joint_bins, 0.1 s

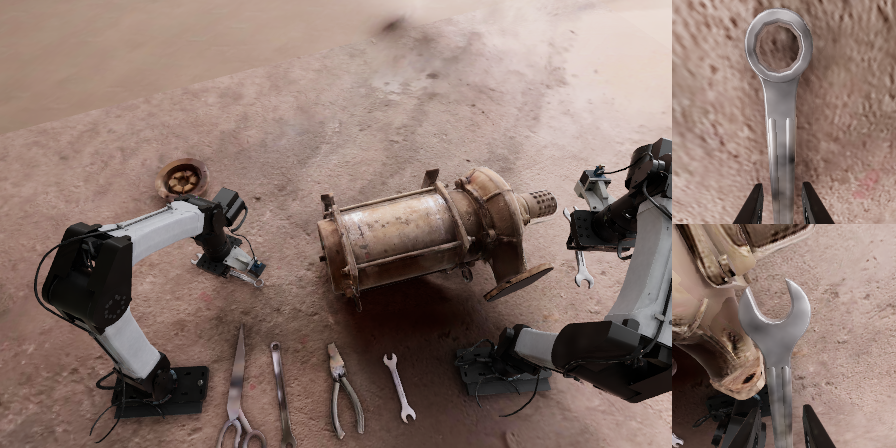R joints -31 72 87 -95 0 -24, 171 -486 254, 14 -9 -99, -15 -99 7, 31. L joints -25 105 65 -56 0 91, 262 257 25, -9 4 -100, -89 44 10, 29. Camera -109 -7 864, 50 -2 -86, -6 -100 -1

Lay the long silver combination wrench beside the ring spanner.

137 123 126 127 128 138 0 128 126 133 121 128 128 0
